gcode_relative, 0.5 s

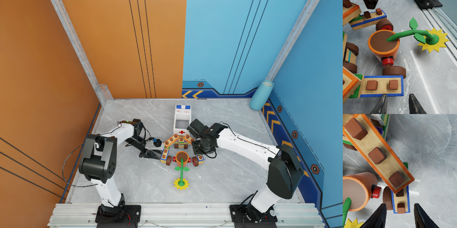R 262 -84 113, 24 4 -97, 19 -98 1, 39. L 249 128 92, -23 -75 -61, -96 28 3, 31. Camera -135 58 871, 65 1 -76, 0 -100 -1

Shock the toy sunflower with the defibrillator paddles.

T1 G91 G1 X0.0 Y0.0 Z0.0 A0.0 B0.0 C0.0 S38.6
T2 G91 G1 X-2.8 Y-9.3 Z-7.5 A0.3 B-0.1 C0.3 S30.4
